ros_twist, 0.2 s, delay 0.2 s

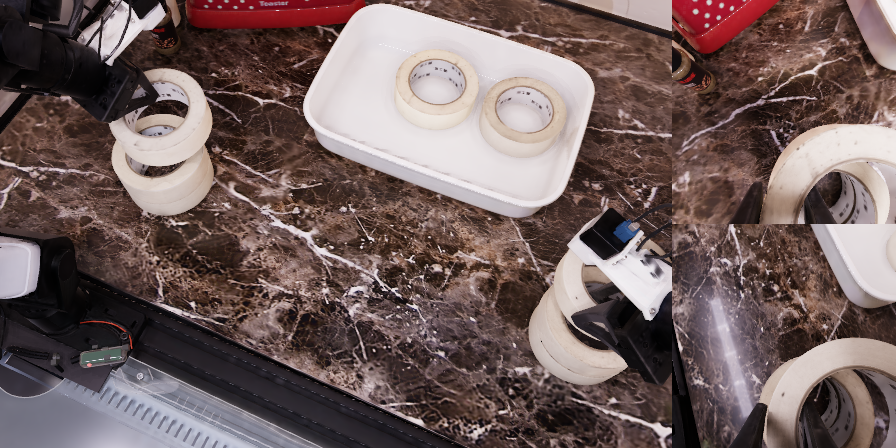R 199 -253 130, 18 54 -82, 94 -35 -2, 23. L 259 320 126, 54 -15 -83, -30 -95 -2, 25. Camera -86 -96 717, 41 18 -89, 40 -92 0

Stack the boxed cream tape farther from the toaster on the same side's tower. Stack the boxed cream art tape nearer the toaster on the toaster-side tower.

right_twist: {linear: {x: -0.021, y: -0.013, z: -0.004}, angular: {x: 0.00, y: 0.00, z: 0.00}}
right_gripper: {position: 0.000}
left_twist: {linear: {x: -0.020, y: 0.019, z: -0.005}, angular: {x: -0.01, y: 0.00, z: 0.01}}
left_gripper: {position: 0.000}
